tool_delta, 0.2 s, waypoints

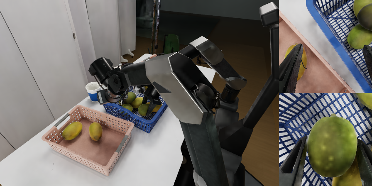R 26 506 517, -43 85 -31, -37 14 92, 57. L -118 404 477, -28 76 59, 92 3 40, 79. Camera 561, 0 62 79, 100 0 0

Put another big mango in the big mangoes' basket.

R505535438491510506489 L524557518498502502501
